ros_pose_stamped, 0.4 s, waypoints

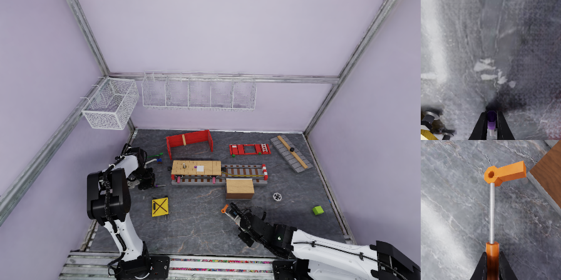R 156 -80 50, 42 36 -83, 77 -62 12, 13. L 340 347 16, 3 -18 -98, 98 17 0, 10. Camera -51 50 859, 64 1 -77, 3 -100 1
right_pose: {position: {x: 0.1556, y: -0.0805, z: 0.0504}, orientation: {x: -0.856, y: -0.428, z: -0.283, w: 0.071}}
right_gripper: {position: 0.0128}
left_pose: {position: {x: 0.3405, y: 0.3467, z: 0.0158}, orientation: {x: 0.640, y: 0.763, z: -0.059, w: 0.071}}
left_gripper: {position: 0.0100}

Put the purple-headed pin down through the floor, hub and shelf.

right_pose: {position: {x: 0.1557, y: -0.0805, z: 0.0505}, orientation: {x: -0.856, y: -0.428, z: -0.283, w: 0.070}}
right_gripper: {position: 0.0000}
left_pose: {position: {x: 0.3396, y: 0.3467, z: 0.0500}, orientation: {x: 0.639, y: 0.763, z: -0.059, w: 0.070}}
left_gripper: {position: 0.0000}
